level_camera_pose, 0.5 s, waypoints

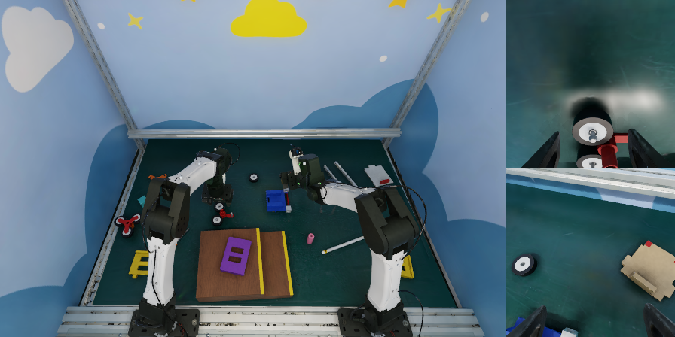R 144 807 626, -26 60 76, 95 2 31, 92. L -139 860 522, 0 100 -1, 100 0 -7, 62. Camera 892, -1 78 63, 100 1 0
R536702407474560576595502531092 L465715381500600499600500493062

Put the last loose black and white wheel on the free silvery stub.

R520705407472567568593501537087 L465712380500600499600500493062
